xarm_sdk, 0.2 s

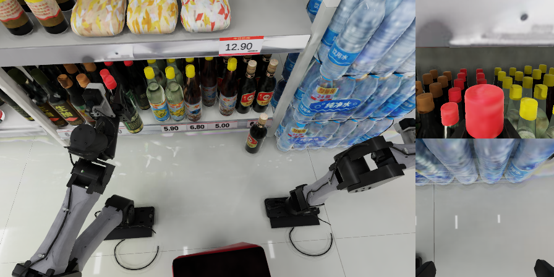R 102 -591 88, 46 1 -89, -1 -100 -2, 92. L 277 253 283, 97 -10 20, -10 -100 0, 30. Camera -168 22 787, 47 -3 -88, -7 -100 0
right.set_servo_cartesian([102.5, -590.7, 88.0, -178.8, -27.6, -1.4])
right.set_gripper_position(850)
left.set_servo_cartesian([276.7, 253.4, 283.0, -0.4, -78.2, 174.7])
left.set_gripper_position(277)

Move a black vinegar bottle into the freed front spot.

right.set_servo_cartesian([102.6, -590.6, 88.2, -178.8, -27.6, -1.4])
left.set_servo_cartesian([313.3, 239.5, 261.9, -1.7, -79.6, 170.4])
left.set_gripper_position(0)
